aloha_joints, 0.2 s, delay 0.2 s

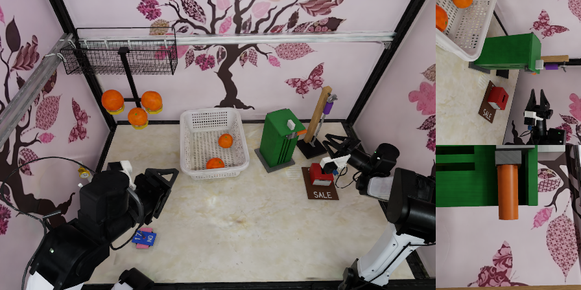R joints -21 105 46 59 -60 -90, 448 -318 205, 77 64 0, -1 1 100, 33. L joints -31 39 69 -54 0 -78, 180 188 369, 77 -48 -42, 23 -39 89, 60. Camera -139 77 873, 65 -1 -76, -2 -100 -1
[-0.544, 0.679, 1.201, -0.950, 0.008, -1.360, 0.64, -0.373, 1.833, 0.802, 1.035, -1.053, -1.574, 0.35]

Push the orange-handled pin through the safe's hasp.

done
